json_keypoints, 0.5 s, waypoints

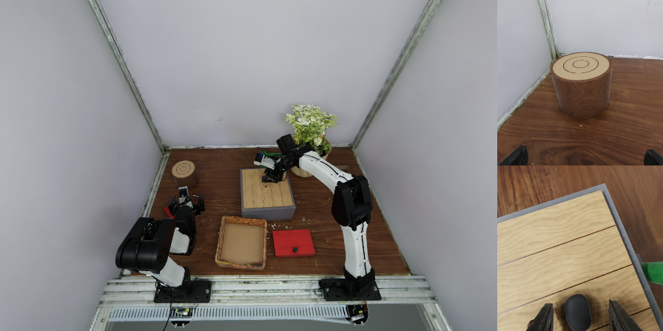R 438 -17 139, 17 57 -81, 96 -28 0, 49. L 349 339 108, 94 26 -21, 24 -97 -9, 94. Camera -121 62 873, 65 0 -76, -1 -100 -1
{"right": {"points": [418.2, -85.4, 235.4, 405.1, -7.8, 138.4, 471.5, -27.1, 138.6]}, "left": {"points": [235.7, 307.7, 133.0, 362.9, 283.3, 103.2, 335.1, 393.7, 113.4]}}

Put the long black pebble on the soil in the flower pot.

{"right": {"points": [416.2, -85.9, 245.2, 429.3, -13.9, 149.4, 452.6, -21.1, 150.2]}, "left": {"points": [235.7, 307.7, 133.1, 363.0, 283.3, 103.4, 335.1, 393.8, 113.6]}}
